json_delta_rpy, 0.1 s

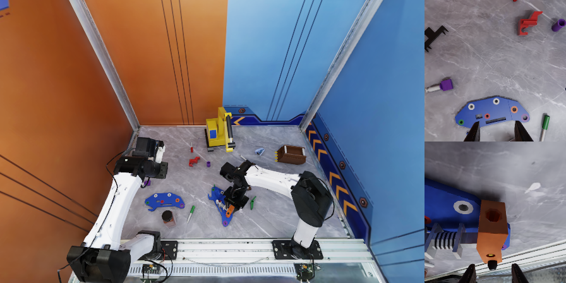R 156 -31 60, -32 22 -92, -61 -80 2, 33. L 267 276 218, 47 -7 -88, -14 -99 0, 34. Camera -128 55 874, 65 0 -76, 0 -100 0

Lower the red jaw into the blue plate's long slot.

{"right": {"position": {"x": 5.0, "y": 2.0, "z": 9.0}, "rotation": {"roll": 0.7, "pitch": -0.8, "yaw": -0.4}, "grip": 0.36}, "left": {"grip": 0.36}}
